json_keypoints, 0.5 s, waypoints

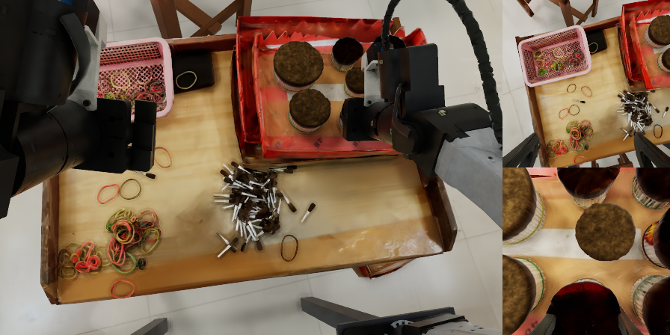R 387 -250 91, 49 -3 -87, -8 -100 -1, 46. L 325 120 290, 50 -11 -86, -22 -98 0, 92. Camera 151 4 655, 27 -9 -96, -13 -99 6
{"right": {"points": [327.5, -246.1, 195.2, 389.3, -216.6, 91.2, 384.2, -282.5, 90.5]}, "left": {"points": [265.8, 132.9, 393.3, 312.9, 65.1, 289.8, 337.8, 174.3, 290.2]}}

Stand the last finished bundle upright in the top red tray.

{"right": {"points": [328.1, -244.5, 189.0, 386.7, -240.0, 83.9, 384.9, -260.4, 84.0]}, "left": {"points": [265.7, 132.9, 393.4, 312.8, 64.6, 289.9, 337.9, 174.8, 290.3]}}
